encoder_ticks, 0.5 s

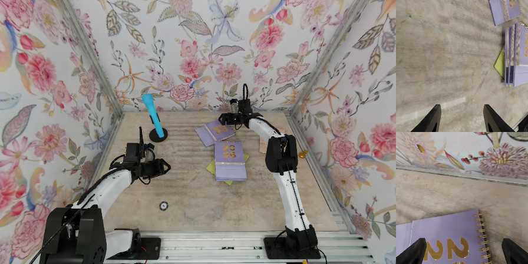R joints 12 152 131 -23 -17 7, 648 -116 60, 62 43 -66, 32 -90 -29, 89. L joints -1 77 41 -25 31 -17, 296 212 96, 41 -52 -75, 0 -82 57, 50. Camera -61 60 798, 64 0 -77, 0 -100 0
2182,3772,3543,1782,1854,2123,89,2041,2919,2511,1760,2399,1859,50

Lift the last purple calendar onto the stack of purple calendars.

2184,3776,3514,1801,1850,2124,90,2042,2917,2512,1761,2400,1860,49
